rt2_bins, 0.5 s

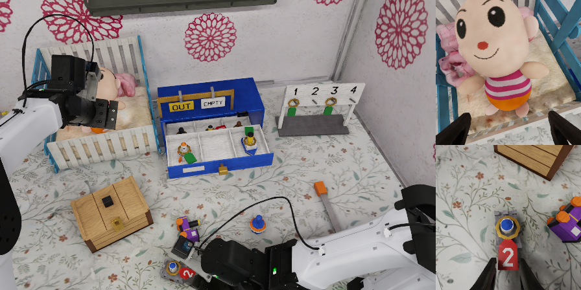R 139 6 43, 39 60 -70, 84 -55 0, 28. L 544 197 155, 68 -5 -73, -22 -97 -14, 91. Camera -119 2 745, 65 -12 -76, -18 -98 0

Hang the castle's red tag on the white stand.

0 129 132 143 129 123 127 227 128 128 128 128 128 128 1
